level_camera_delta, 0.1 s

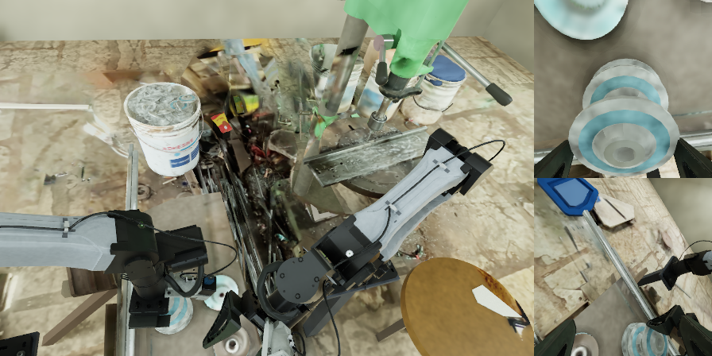R 13 558 108, -69 52 -51, -72 -61 35, 91. L -133 672 227, 2 100 0, 8 0 -100, 89. Camera 739, 10 76 65, 99 -13 0

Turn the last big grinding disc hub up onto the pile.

R500500500500500500501 L513507500500500500489
